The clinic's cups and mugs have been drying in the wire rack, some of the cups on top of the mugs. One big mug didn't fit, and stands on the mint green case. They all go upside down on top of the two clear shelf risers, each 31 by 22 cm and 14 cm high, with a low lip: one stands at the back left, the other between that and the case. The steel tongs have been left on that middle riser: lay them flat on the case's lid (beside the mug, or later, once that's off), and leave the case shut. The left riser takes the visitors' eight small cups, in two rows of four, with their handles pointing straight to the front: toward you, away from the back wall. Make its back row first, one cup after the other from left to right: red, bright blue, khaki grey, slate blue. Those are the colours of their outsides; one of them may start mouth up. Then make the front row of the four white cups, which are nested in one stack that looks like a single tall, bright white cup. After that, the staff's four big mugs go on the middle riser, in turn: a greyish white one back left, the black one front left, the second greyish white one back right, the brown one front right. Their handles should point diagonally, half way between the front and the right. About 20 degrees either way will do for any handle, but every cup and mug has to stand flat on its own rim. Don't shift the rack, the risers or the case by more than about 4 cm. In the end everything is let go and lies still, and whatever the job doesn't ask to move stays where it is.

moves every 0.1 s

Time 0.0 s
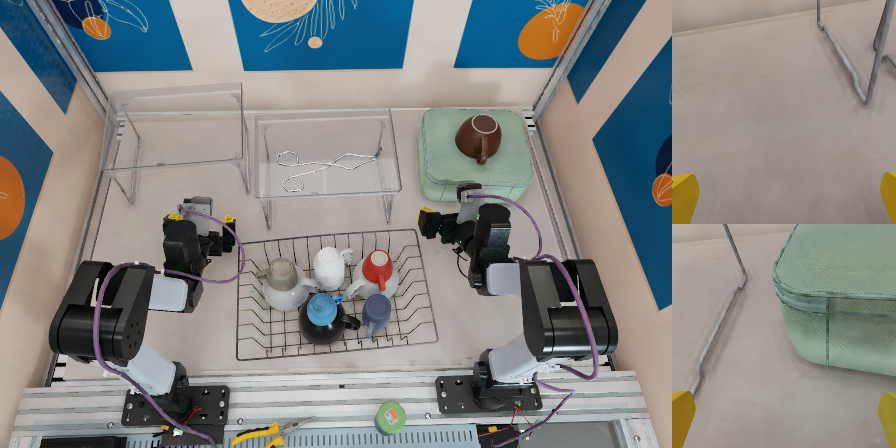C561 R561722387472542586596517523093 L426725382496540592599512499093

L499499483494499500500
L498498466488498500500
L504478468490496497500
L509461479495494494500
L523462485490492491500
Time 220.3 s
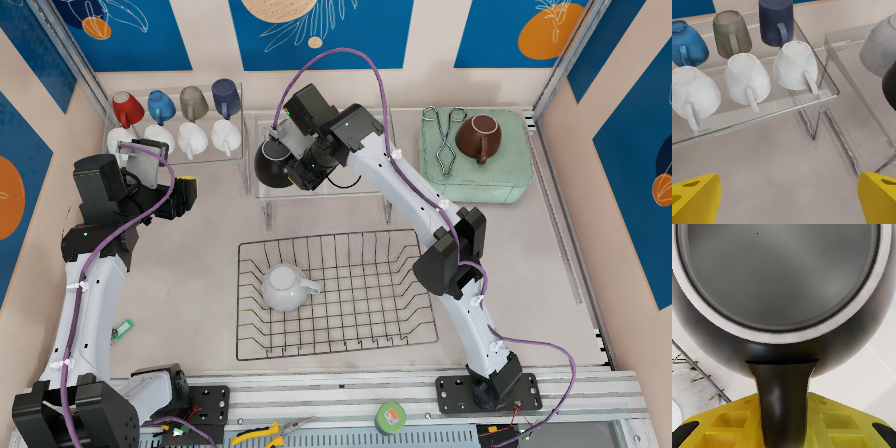C561 R483691386464589529562500578015 L424678376520550584597499477070

R504507505503499502490
R503514504501499500490
R503524500497499497490
R501528498495499495490
R501522499496499496490
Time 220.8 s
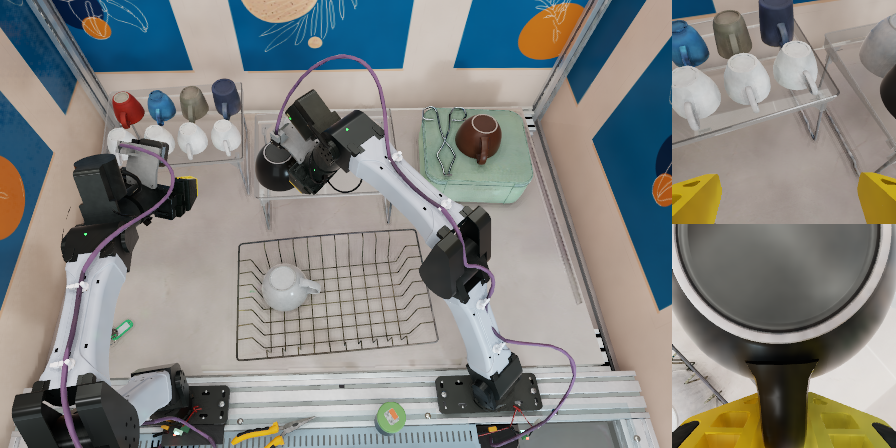C561 R483694385464589529562500578015 L424678376520550584597499477070

R502521501497500497490
R503521501497500497490
R503521501497500497490
R503519501497500497490
R503517502497500497490
R503515502497500497490
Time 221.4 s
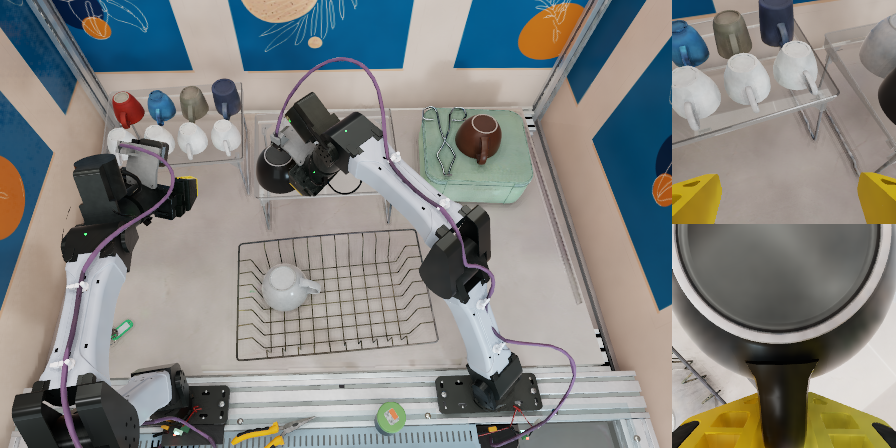C561 R484696385464589528562500578015 L424678376520550584597499477070

R502514501498500498490
R501513500498499498490
R500512500498499498490
R500505501
R500505500
R500505500
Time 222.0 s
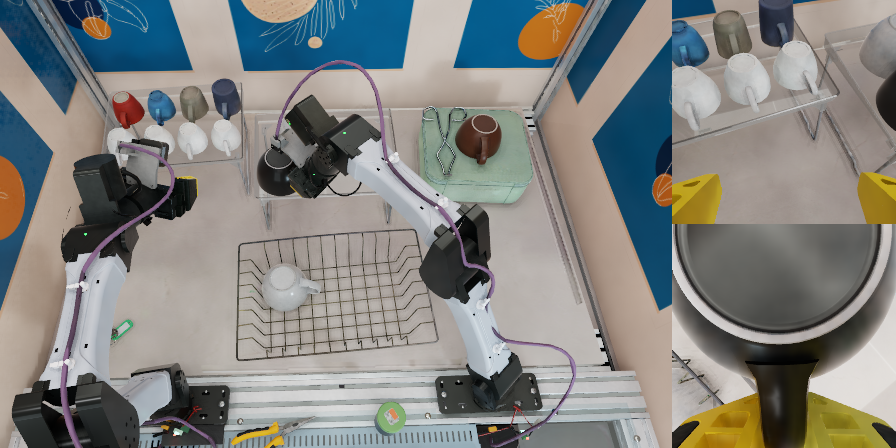C561 R484698385465590527562500579015 L424678376520550584597499477070

R500505500
R500504500
hold
R501494499
R501495499
R501495499
R501495499
R501495499
R501495499
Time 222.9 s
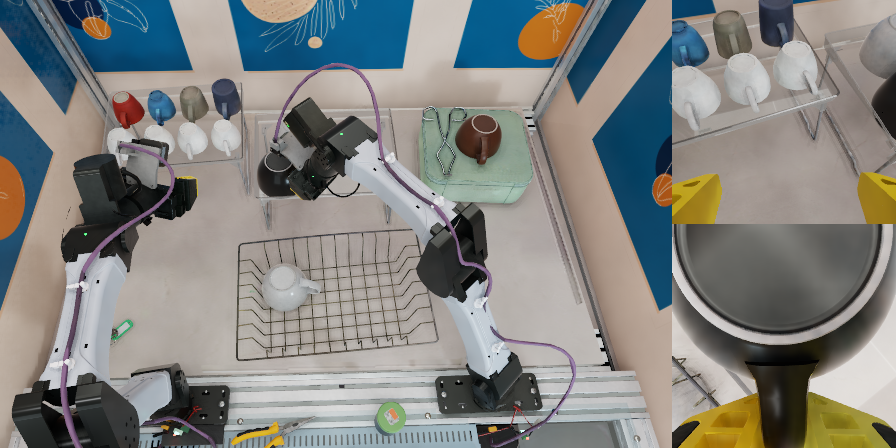C561 R483700385466591526561500579015 L424678376520550584597499477070

R501495499
R500496500
R500496500
R500496500
R500497500
